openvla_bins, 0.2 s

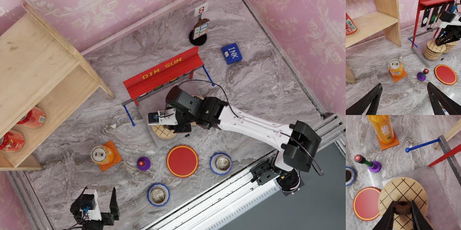R -21 25 1008, -56 22 80, -13 -97 18, 30. L -217 230 876, 2 -76 64, 100 2 -1, 81. Camera 1144, 0 -18 -98

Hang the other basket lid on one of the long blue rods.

126 120 99 126 135 168 43 128 128 128 128 128 128 219
